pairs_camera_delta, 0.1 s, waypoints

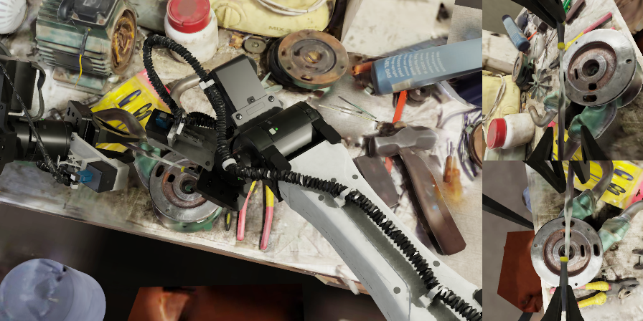R -48 20 699, -44 19 88, 35 -86 37, 5. L -163 -18 736, 80 7 60, -31 90 31, 27. Camera 806, 0 -38 -93

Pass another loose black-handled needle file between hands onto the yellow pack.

R: position x=-1 y=+0 z=+1 rotation rx=+0.2 ry=-0.3 rz=+0.0 grip=-5 | L: position x=+2 y=-6 z=-1 rotation rx=+1.0 ry=+0.3 rz=-0.1 grip=+1
